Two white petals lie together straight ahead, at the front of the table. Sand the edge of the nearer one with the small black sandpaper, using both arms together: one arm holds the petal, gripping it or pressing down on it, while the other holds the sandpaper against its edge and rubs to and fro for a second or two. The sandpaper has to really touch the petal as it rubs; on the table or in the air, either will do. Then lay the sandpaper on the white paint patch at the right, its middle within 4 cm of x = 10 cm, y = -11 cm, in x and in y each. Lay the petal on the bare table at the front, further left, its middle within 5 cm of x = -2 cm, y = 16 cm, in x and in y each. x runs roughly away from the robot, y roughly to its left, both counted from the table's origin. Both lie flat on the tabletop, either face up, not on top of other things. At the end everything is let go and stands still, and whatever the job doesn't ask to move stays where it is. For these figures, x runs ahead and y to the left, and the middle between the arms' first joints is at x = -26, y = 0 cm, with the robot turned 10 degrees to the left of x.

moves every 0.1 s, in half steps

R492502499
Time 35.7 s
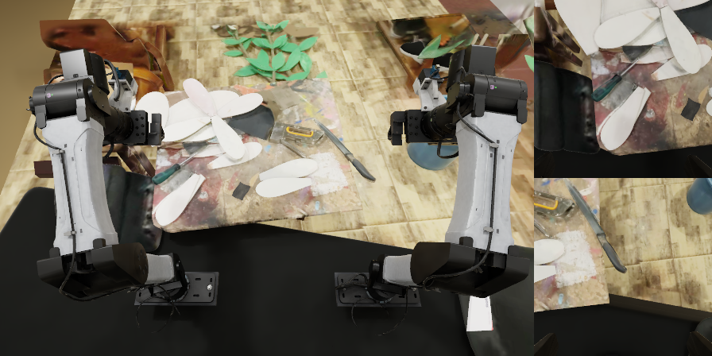C561 R581640356498590544600501503095 L429641357497588547600502502094

R484502501498502500500
R460512501496506502500
R444518502494510502500
R418536499490516501500
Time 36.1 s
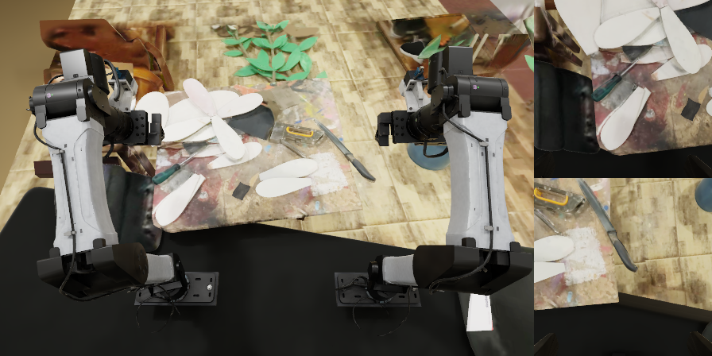C561 R572643356496591541600502504095 L429641357497588547600502502094

R406544501490524501500
R382558501488532501500
R367568505488540501500
R349588512486546501500
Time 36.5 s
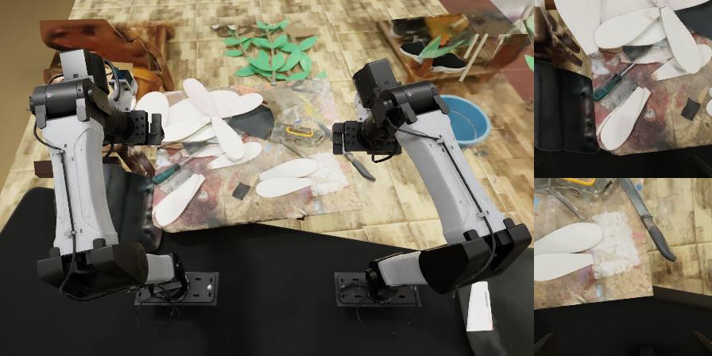C561 R549653355497594533600503501095 L429641357497588547600502502094

R336602515484550501500
R328608516486552501500
R324608518488554503500
R326600520492552505500
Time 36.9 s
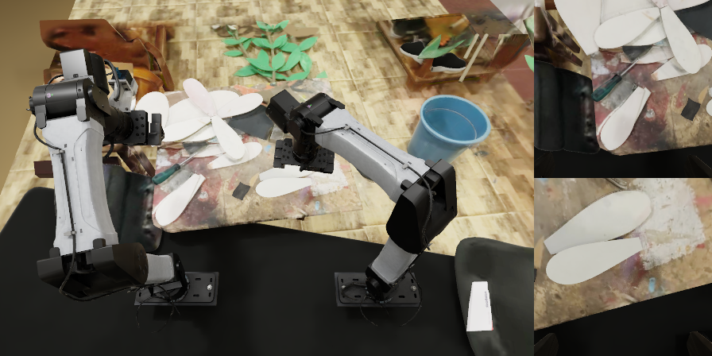C561 R519673355505598520599498485095 L429641357497588547600502502094

R324592524494550506500
R340586519494546506484
R355584512492540505484
R387574503490534505478
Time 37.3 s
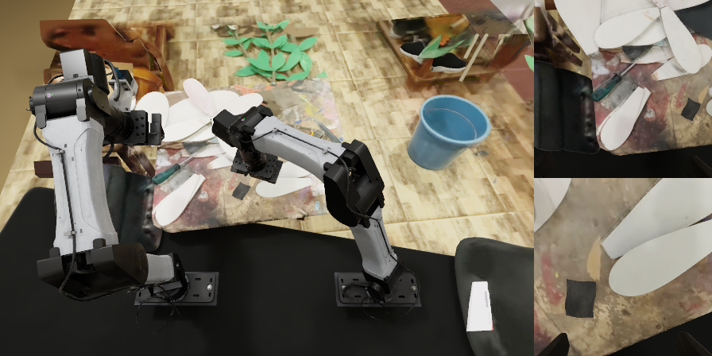C561 R491690359505599515595500468076 L429641357497588547600502502094

R406562499490530503486
R434548495490524501482
R453540490490518499489
R481528484490512495494
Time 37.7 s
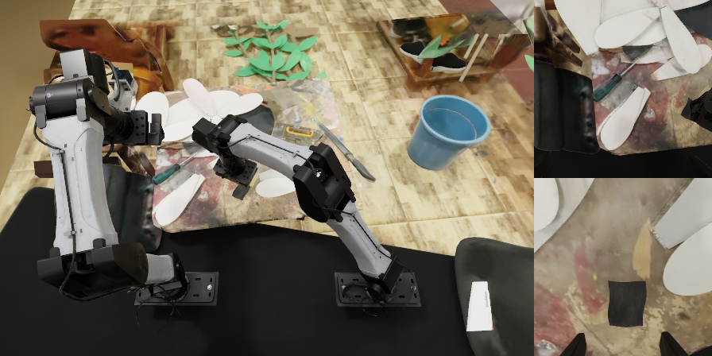C561 R479698361503599512591503458055 L429641357497588547600502502094

R497518486493508493500
R507508485493506493500
R509504487495504492500
R509504487495502492500
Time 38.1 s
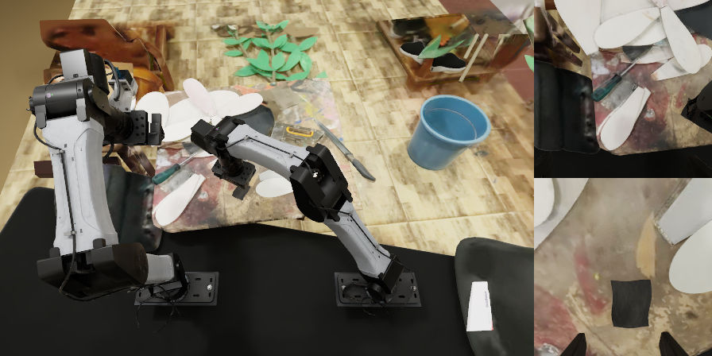C561 R478699361503599511590503456054 L429641357497588547600502502094

R509504489495502492500
R509508487495500492500
R509508489494500494500
R507506491496500494500
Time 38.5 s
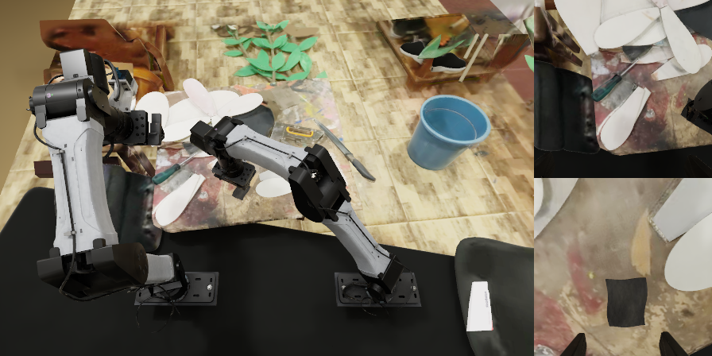C561 R478700360505599510590500456054 L429641357497588547600502502094

R504502494
hold
hold
hold
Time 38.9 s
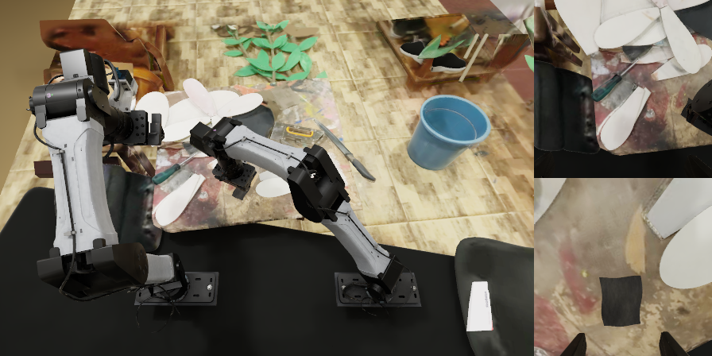C561 R479700359507599509590498456054 L429641357497588547600502502094

hold
R500498504
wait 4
R502508502
R504516502502498502500
R504536502
R506550500
R500540506504498504500
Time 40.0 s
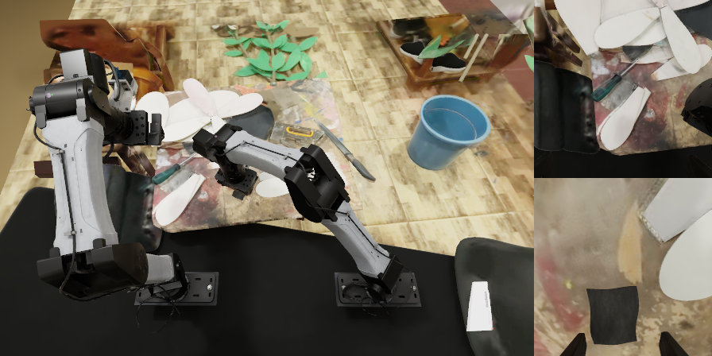C561 R480707358508599507590496456054 L429641357497588547600502502094

R495530510506498506500
R493522511506498506500
R497522508504498504500
R500522506
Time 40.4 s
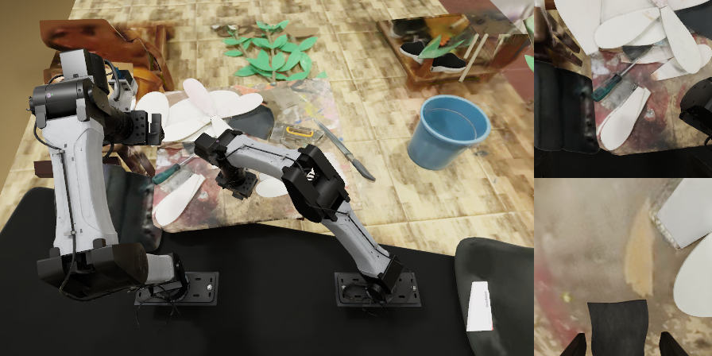C561 R479710358506599509590498456054 L429641357497588547600502502094

R504524504
R506526502500498498500
R508526499498498496500
R508526499496498496495
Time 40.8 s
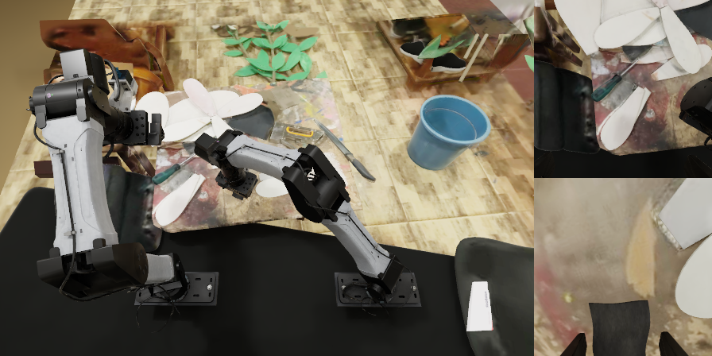C561 R479710359506599509590499456053 L429641357497588547600502502094

R510526499496498496495
R512526497496498494493
R512528495496498494495
R512528495496498494492
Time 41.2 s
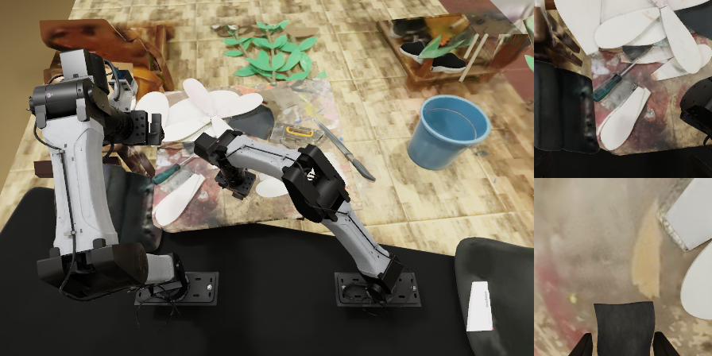C561 R478710359505599510590500456044 L429641357497588547600502502094

R514528495494498494494
R517528493495498492492
R519528493495498492495
R517528491495498492492
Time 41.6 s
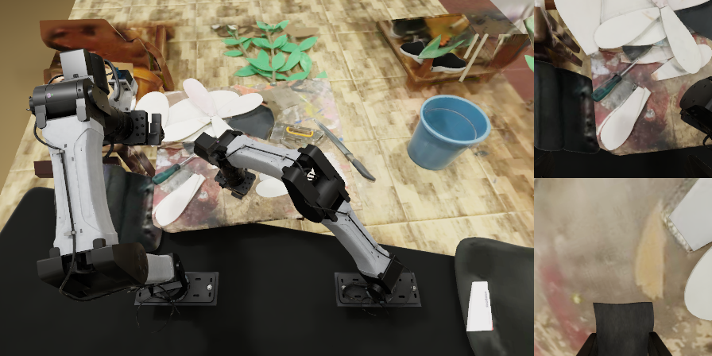C561 R478711359504599510590501456037 L429641357497588547600502502094

R517528489495498492495
R517528489495498492495
R517528489495498492506
R517528489495498492500
R517528489495498492500
R517528489495498492500
R517528489495498492500
R517528489495498492500
R517528489495498492500
R517528489495498492500
R519528491495500492500
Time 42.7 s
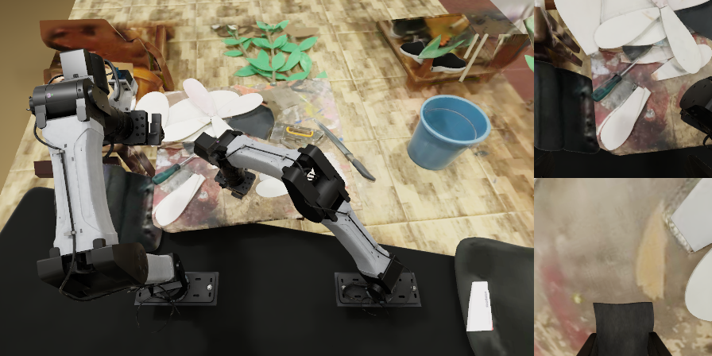C561 R478711359504599510590501456037 L429641357497588547600502502094

R519528491495500492500
R517528489495500492500
R517528489495498492500
R513518493495498492500
R508508497495500492500
R504480498495500492500
R502452502494500494500
R502422502
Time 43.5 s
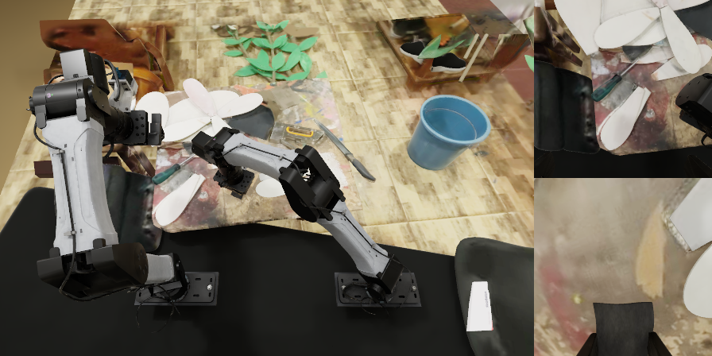C561 R478710359508599507590496456037 L429641357497588547600502502094

R502392500
R514372495504498502500 L508502501498504502500
R529372488504498504500 L516504501498510502500
R568386479507498507500 L538516501494522506500
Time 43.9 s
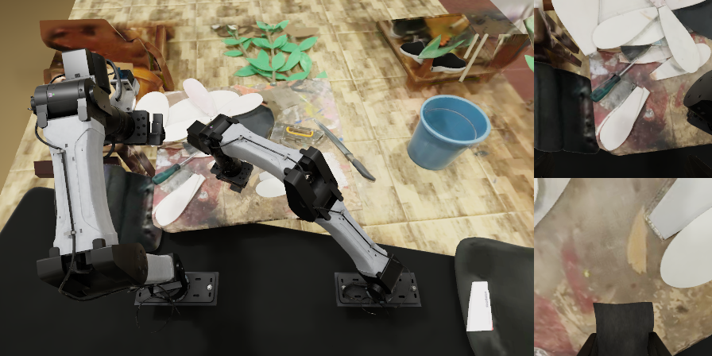C561 R480699358511599506590493457037 L431641357498588547600502500094

R590374479515498517500 L558530503489534509500
R626382478526500530500 L588554503483550515500
R633400491537500543500 L604572506480560519500
R643436491542498548500 L626592510480572522500
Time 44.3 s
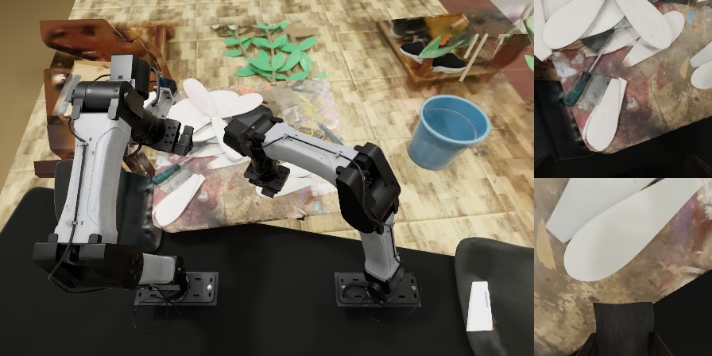C561 R506689349507599508590497456037 L447650357507593537595505471094

R639460499544496550500 L639606515480578524500
R624478502544494550500 L651618520482582525500
R612486505544492550500 L657626523484584525500
R579486510543488544500 L653630524484584523500
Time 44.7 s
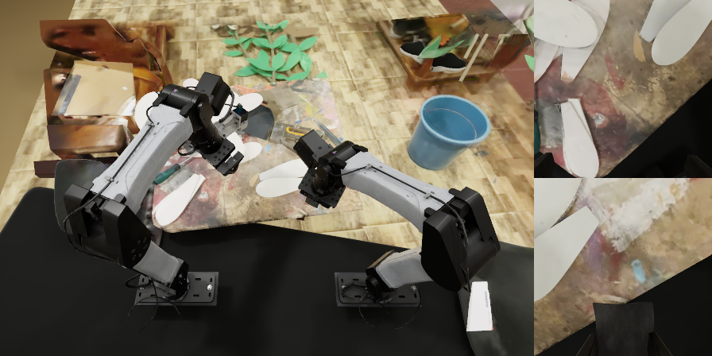C561 R535692343493598520587516453037 L473669358509598519571507430094

R555486512539486537500 L648630526486584521500
R518478524534484531500 L630618524489578517491
R498474524528484524500 L618600525491572513491
R484468527524486520500 L594572526495558508490
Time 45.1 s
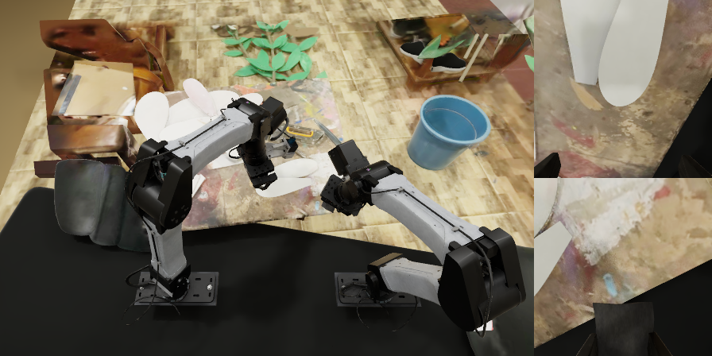C561 R543694341484595527586527456037 L495691361503600504536503407085

R478466524521490516500 L574558522498548506495
R480464522521494516500 L543540513498534504500
R482464523519496514500 L523528508500522504500
R482466521519496514500 L509512507500512502500
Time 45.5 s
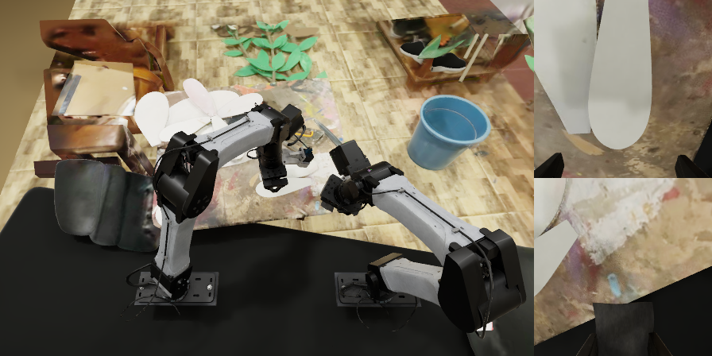C561 R543693342481594528586529459037 L502699363502600503521502402082

R484466521517496513500 L506504504502508502500
R487470517515498511500 L504502504
R491482513509498507500 L504500502
R493490507506498504500
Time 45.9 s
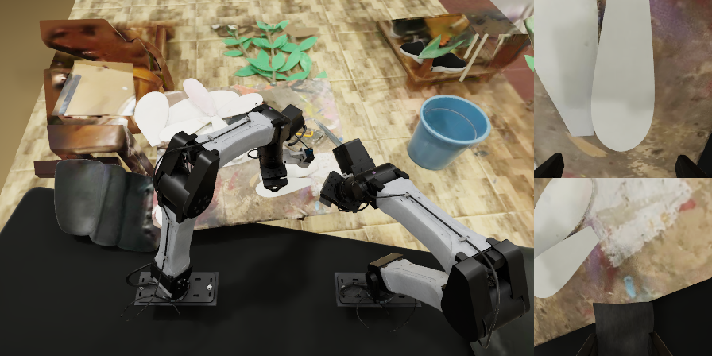C561 R541690344477591534585536462037 L503699363502600504519503402082

R498496504
hold
hold
L496500496
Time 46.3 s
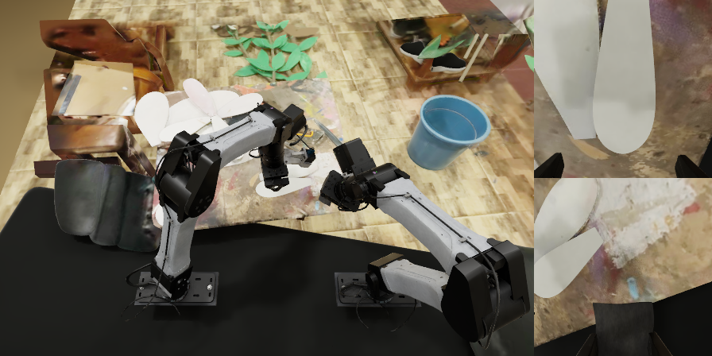C561 R541690344476591535585537463037 L503699364502600504518503402082

L496500496
hold
hold
hold
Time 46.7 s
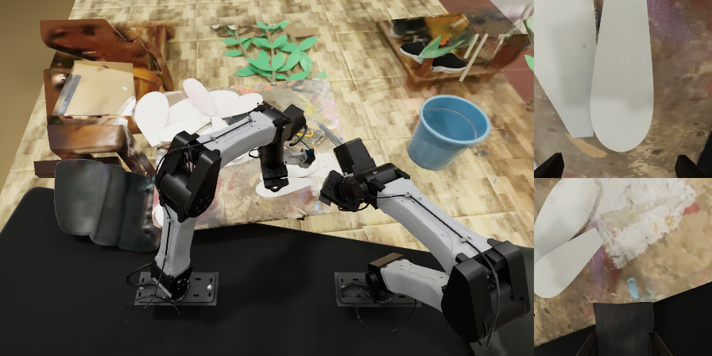C561 R541689344476591535585537463037 L503699363501600503518503402082

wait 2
L502510500
L504522500
L506544498498502500500
L508566499
L502570496
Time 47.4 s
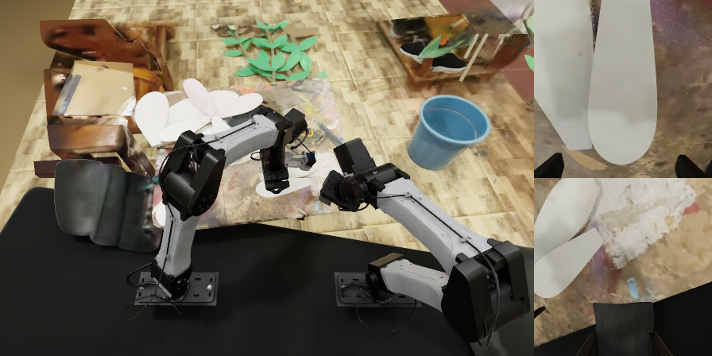C561 R541689344476591535585537463037 L504704363501600502517502401082

L500564496
L502544500
L504534502
L502532500
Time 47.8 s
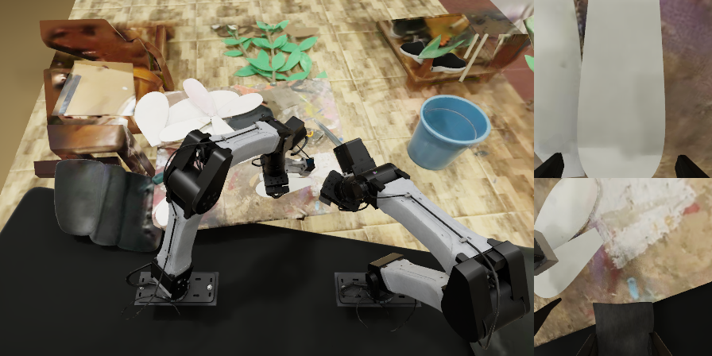C561 R541689344476591535585537463037 L504710364501600503517502401082

L498534496
L495530492498500502500
L493524489496500504500
L491520489494500504494
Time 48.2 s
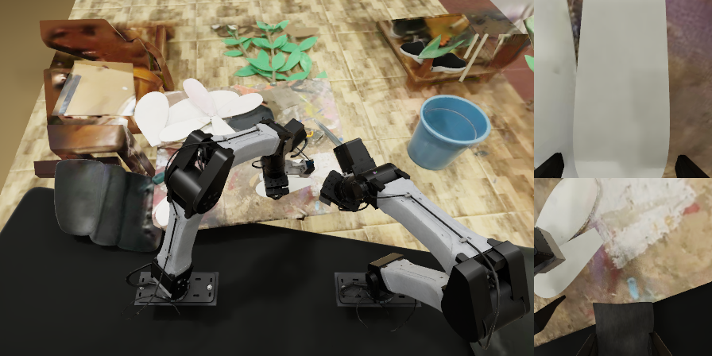C561 R541689344476591535585537463037 L504712364501600503517503401080

L491520489494500504494
L491520487494500504492
L491520485492500503495
L491520485492500503492
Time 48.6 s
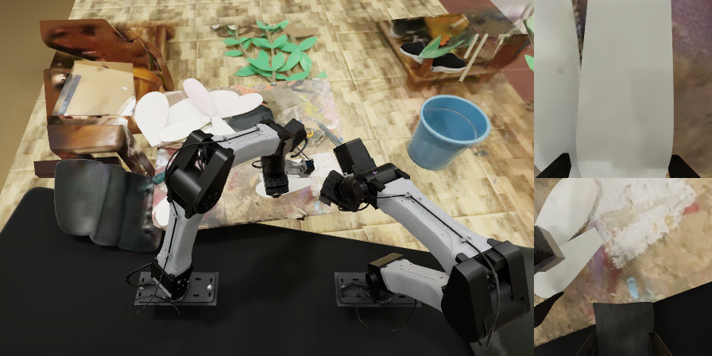C561 R541690344476591535585537463037 L504712364500600504516504401071

L491520483492500503495
L491520483492500503492
L491520481492500501495
L491520481490500501486
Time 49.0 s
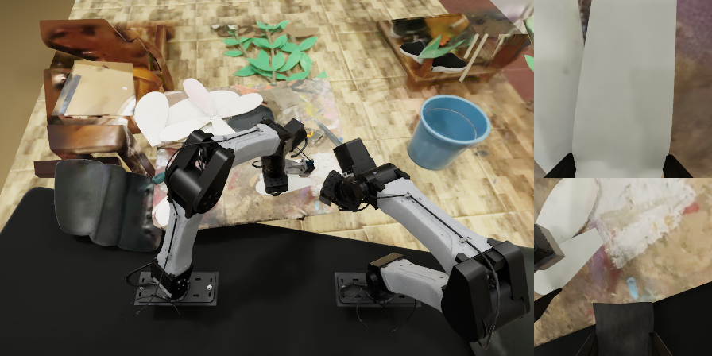C561 R541690344476591535585537463037 L504712365500600505516505401063

L492520479490500501487
L492520479490500501488
L492520479490500501492
L492520479490500501492
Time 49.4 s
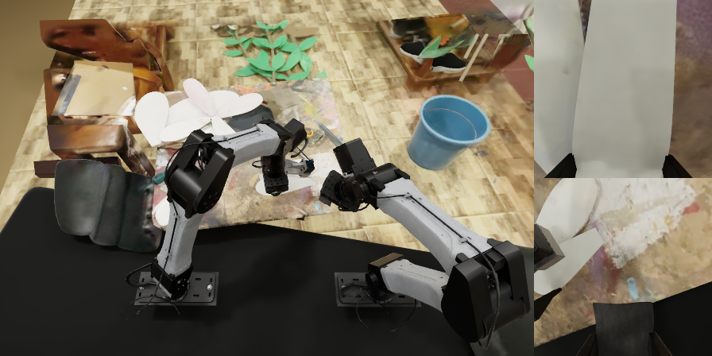C561 R541690344476591535585537463037 L504712365500600505516505401063

L492520479490500501492
L492520479490500501490
L492520479490500501490
L492520479490500501490
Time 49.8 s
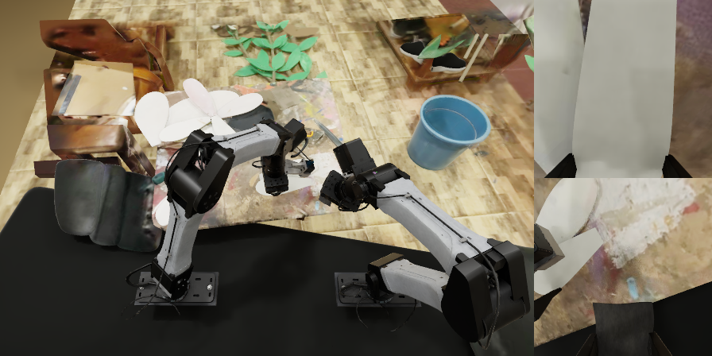C561 R541690344476591535585537463037 L504712365500600505516505401063

L494520479490500501490
L494520479490500501490
L494520479490500501490
L492520479490500501490
L492520479490500501490
L492520479490500501490
L493510483490500501490
L495502490490500501490
L498480494490500501490
L502460496490500501490
R500500502502500502500 L500440496492500499490
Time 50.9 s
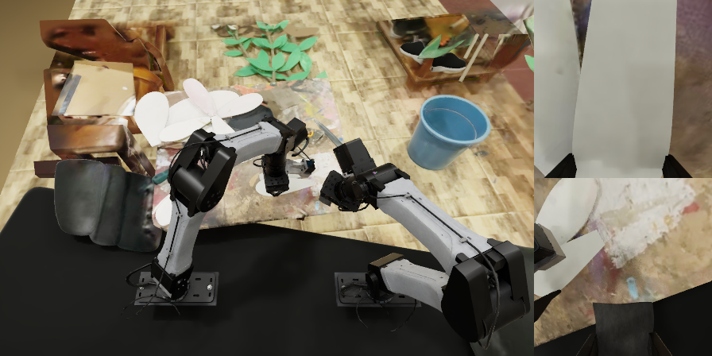C561 R541690344476591534585537463037 L504711363498600500516500401063

R500500502504500504500 L498422500
R490498505509500511500 L488420503500494494490
R477494512517500517500 L476424504499490490490
R450490528524500526500 L454432500489476481490
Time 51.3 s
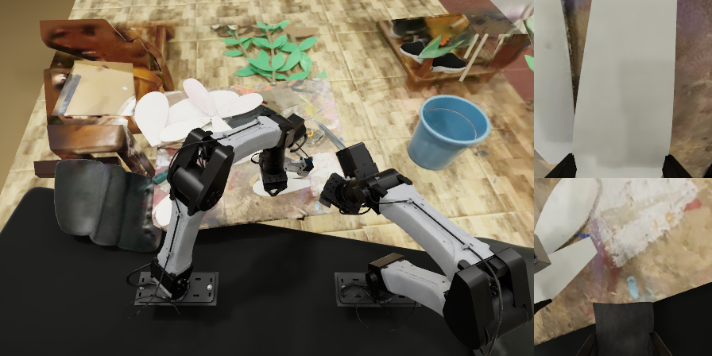C561 R541691344472589537584541464037 L501707361497600493518493402063

R427488540530500532500 L440436497482464471490
R393484556533500537500 L425444488473452464490
R372478568537502541500 L421452480465446459490
R359474579537504543500 L431454478463444457490
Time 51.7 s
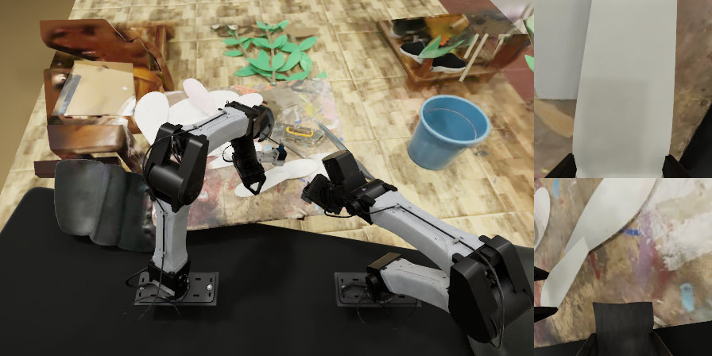C561 R526692348459579545578556473037 L486706359513596476541472413063

R359468585537508543500 L444454477463444455490
R373466586533512537500 L463452483471452460490
R385462581531512535500 L475452486477462464490
R408458575528512528500 L495452492490476473490
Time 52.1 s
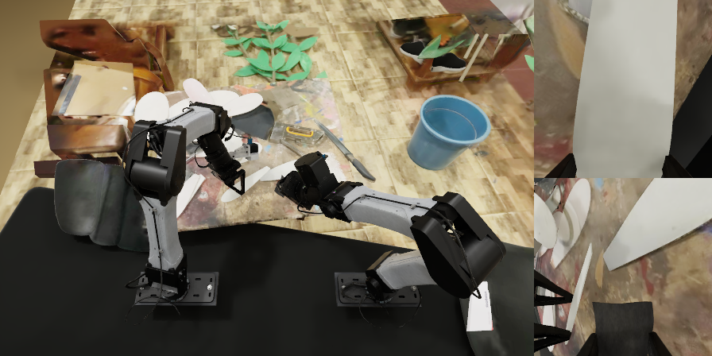C561 R509695355450569552571567478037 L476705356536586464556450434063

R422454572524510524500 L502456494498486480490
R443458558521510518500 L508462497501494486490
R460466543515508513500 L508462501505498490490
R474474528511506511500 L508464503507498493490
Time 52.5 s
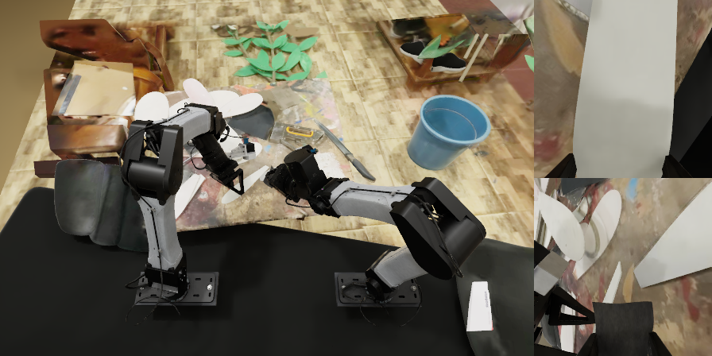C561 R503693360447563557566572481037 L477704354541583462556445438063

R480476522509506509500 L506466504508500495490
R482478521507506507500 L506466504508500495490
R482480519507506507500 L506468506508500495490
R482480519507504507500 L504474506508500497490
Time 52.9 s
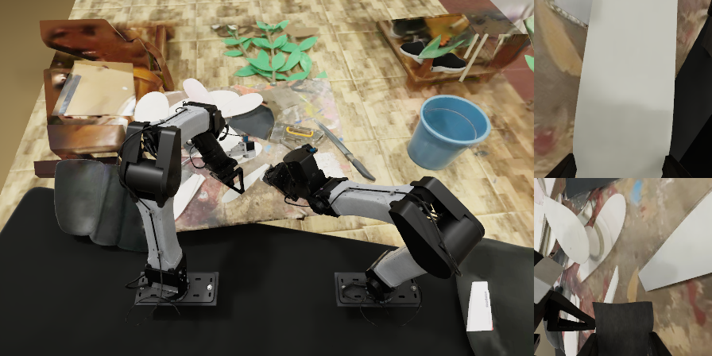C561 R502692362447562558565573481037 L477701354542583464555445437063

R485482515506504506500 L504486506506500498490
R491488511504502504500 L502494506
R496494506 L502500506
L500500504
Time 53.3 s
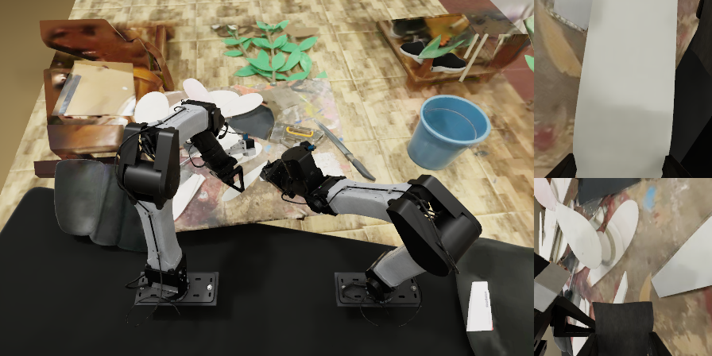C561 R501690363446559560563576482037 L478700354543583465555445437063

hold
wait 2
R496506502
R490512505
R481520511
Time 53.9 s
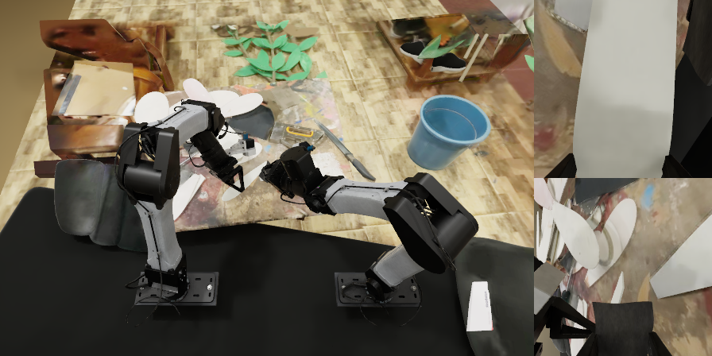C561 R500691364447560560564575482037 L478700354543583465555445437063

R475520516
R490512527
R507502535
R521498540
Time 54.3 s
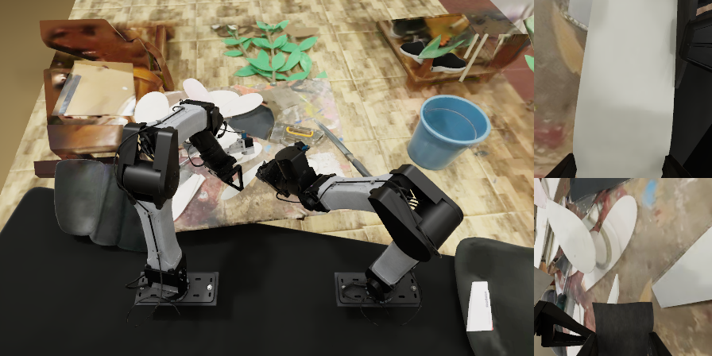C561 R498694367447560560564575481037 L477700356543584467556447437063

R531498543 L504498494
R507498513 L505498492
R481500480 L503498492
R454500448502494498500 L502498494
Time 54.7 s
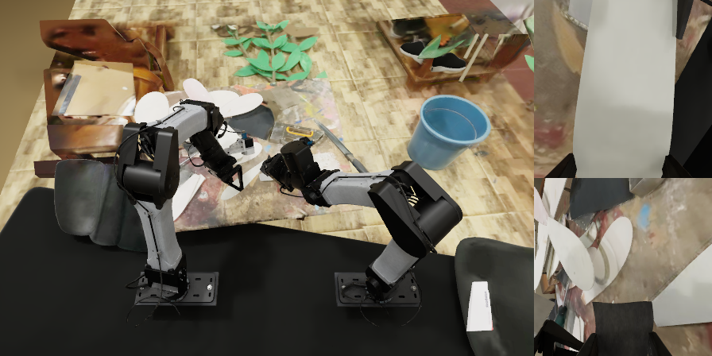C561 R500694370449559562563575481037 L476701356542585467556447436063

R436500425 L504496494
R453502438 L506496496
R477502460 L512496499499500492490
R519504508 L516494499499500490490
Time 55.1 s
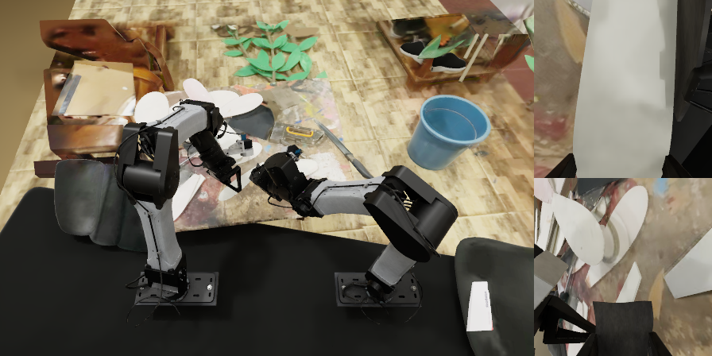C561 R493693363449559563565574483037 L475701355539586466558449436063

R543504536496496504500 L516494499499498490490
R554504546496494504500 L516494499499498490490
R558506551 L511494493497500492490
R523508512498494498500 L503494488494502498490
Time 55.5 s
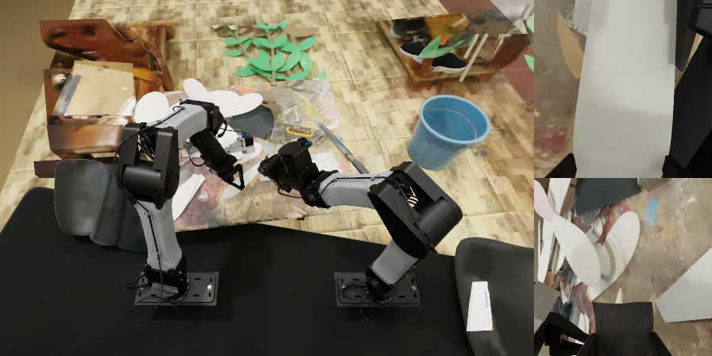C561 R499693370447558562561577481037 L478701357544584469556447436063

R488510477498494496500 L497496486494502500490
R460510447500494496500 L495498488494502502490
R444508425498496496500 L497500490
R455510436496494498500 L504500496
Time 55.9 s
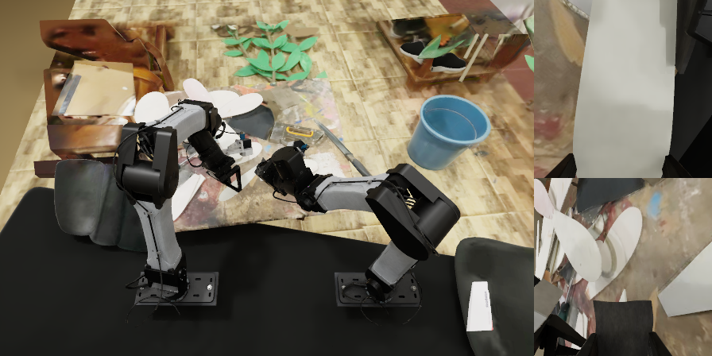C561 R495693367450558564564575482037 L475700354541584465557446438063

R470508451494492502500 L512502505504502496490
R508512495492492503500 L517500509505500492490
R534512523492490503500 L517502511507500493490
R543512536492490503500 L515500509505500492490
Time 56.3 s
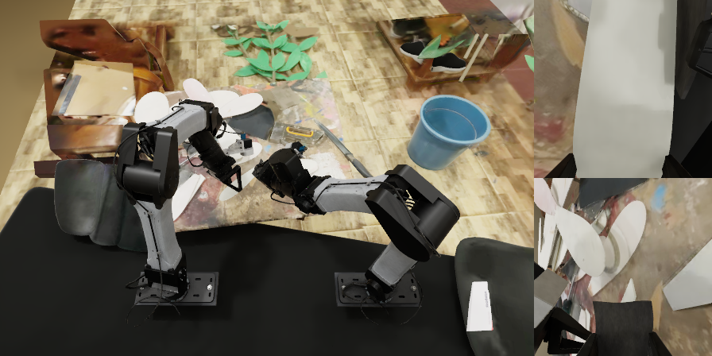C561 R496692367449557564562576482037 L476700356542585467556447436063

R547512540494490500500 L510498501
R527516516494490496500 L499496490
R508516497496494494500 L493498485492502503490
R503518490496496494500 L491498483492502505490
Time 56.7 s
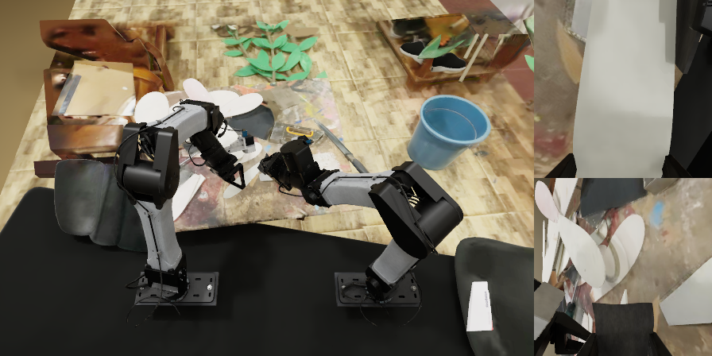C561 R499692371445557562561577483037 L478700357545584469555447436063

R505518492496496494500 L491498483492502505490
R508518495496498494500 L491498485494502504490
R508518495496498494500 L491498485494502504490
R508518495496498494500 L491498485494502504490
R508518495496498494500 L491498485494502504490
R508518495496498494500 L491498485494502504490
R508518495496498494500 L491498485494502504490
R508518495496498494500 L491498485494502504490
R508518495496498494500 L491498485494502504490
R508518495496498494500 L491498485494502504490
R508518495496498494500 L491498485494502504490
R508518495496498494500 L491498485494502504490
R513514491496498494500 L491498485494502504490
R519508485496498494500 L491500485494502504490
R536500479497496492500 L491498485494504506490
R550494472495496490500 L489498487496504506490
R568498475492488479500 L481498492509512513490
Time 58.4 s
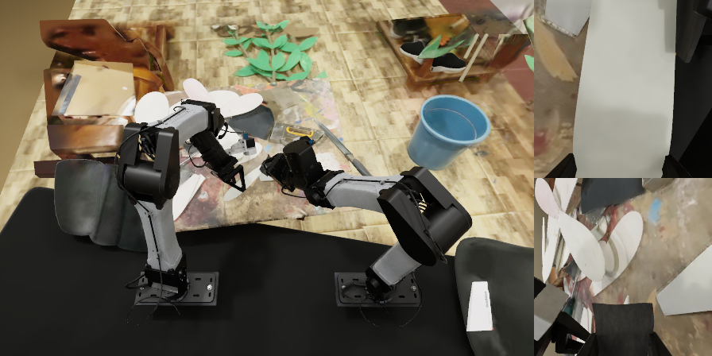C561 R501690369445558561562576483037 L479699353546581463552442437063

R584504483486482469500 L471498506522516522490
R605514486476466448500 L453500516541524533490
R616518483467452431500 L434502521555530544490
R632526476460442419500 L422510524564536551490
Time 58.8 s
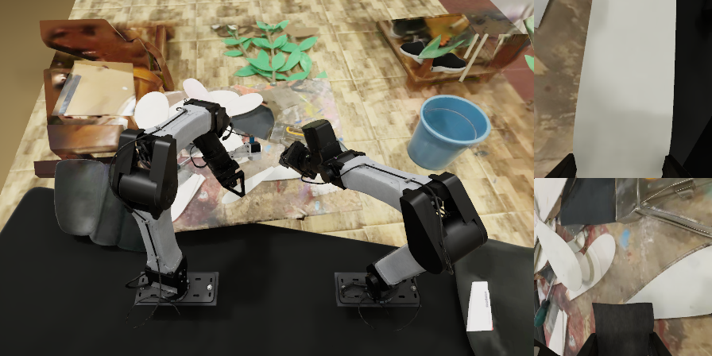C561 R516685374455571553579560486037 L479694348537586466542451424063

R642546457451434412500 L413522535570538556490
R643578439443432409500 L410532551572532558490
R646590429439432409500 L413536565574528556490
R630590430446440421500 L424532576566516547490
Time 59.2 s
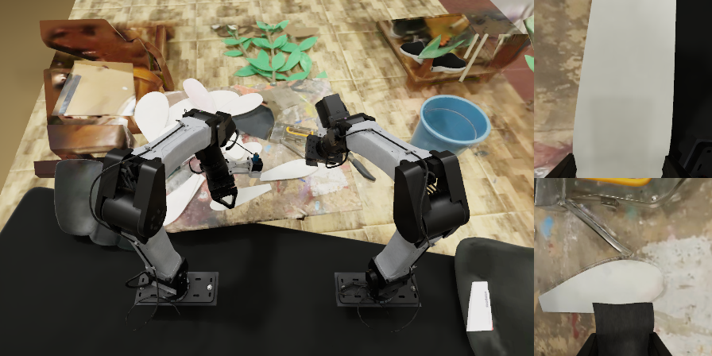C561 R535693375478593528598522502037 L472694343518596478526474407063

R615582441455450436500 L435526583561506541490
R588568451467464457500 L447532588550496532490
R567556463476476472500 L455538585544490526490
R542542471485484485500 L459552581538484523490
